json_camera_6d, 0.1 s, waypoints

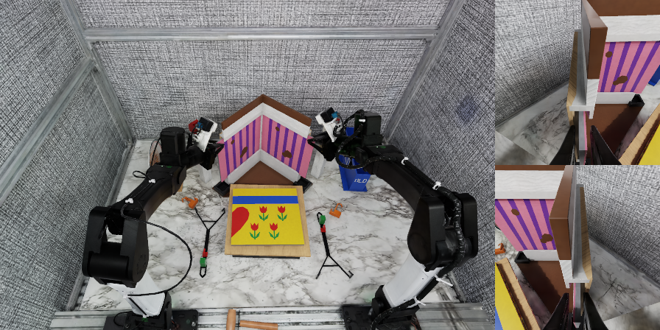R 213 -80 881, -68 -20 70, 67 -57 48, 16. L -93 -63 876, 63 -34 70, 75 50 -43, 16. Camera 873, 0 -65 -76
{"right": {"position": [0.213, -0.080, 0.881], "rotation": [-0.302, -0.799, -0.520, 0.668, -0.567, 0.483], "gripper": 0.016}, "left": {"position": [-0.093, -0.063, 0.876], "rotation": [0.204, -0.795, -0.571, 0.750, 0.502, -0.431], "gripper": 0.016}}

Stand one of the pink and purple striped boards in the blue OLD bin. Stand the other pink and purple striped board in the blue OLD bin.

{"right": {"position": [0.213, -0.079, 0.882], "rotation": [-0.308, -0.800, -0.515, 0.664, -0.568, 0.486], "gripper": 0.000}, "left": {"position": [-0.094, -0.063, 0.875], "rotation": [0.209, -0.796, -0.569, 0.752, 0.502, -0.426], "gripper": 0.000}}
